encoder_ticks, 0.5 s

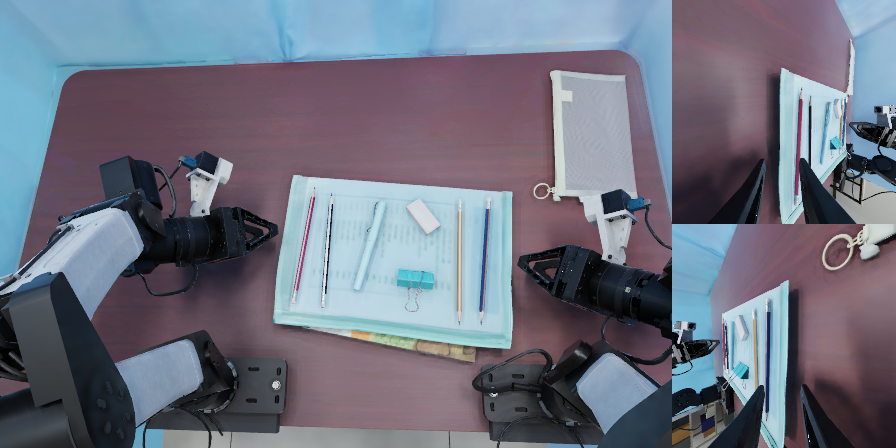R joints -42 69 21 -53 -48 -32, 161 -204 54, 42 63 -65, -6 -69 -72, 37. L joints 19 77 27 -36 48 14, 209 172 52, 29 -68 -68, -5 -72 69, 37. Camera -6 1 710, 33 9 -94, 3 -100 -9
1570,2829,2289,1450,1498,1679,37,2269,2922,2355,1637,2590,2205,37

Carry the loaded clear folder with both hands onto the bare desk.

1570,2826,2289,1442,1496,1679,37,2269,2922,2354,1637,2593,2205,36
